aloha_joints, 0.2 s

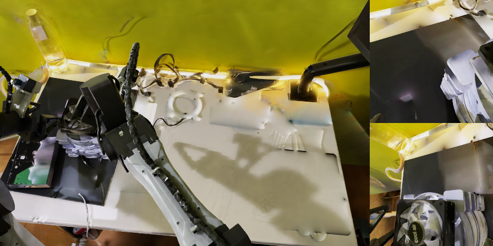R joints 58 142 136 -31 1 53, 354 351 171, 44 67 -60, 26 -73 -63, 88. L joints 59 108 71 -28 47 56, 315 513 101, 78 -13 -62, -14 -99 2, 79. Camera 71 11 754, 48 21 -85, 41 -91 0
[1.038, 1.884, 1.241, -0.496, 0.824, 0.981, 0.85, 1.018, 2.483, 2.378, -0.543, 0.022, 0.923, 0.94]

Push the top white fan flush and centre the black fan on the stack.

[1.088, 1.810, 1.268, -0.632, 0.840, 1.050, 0.86, 1.017, 2.483, 2.378, -0.543, 0.022, 0.923, 0.94]
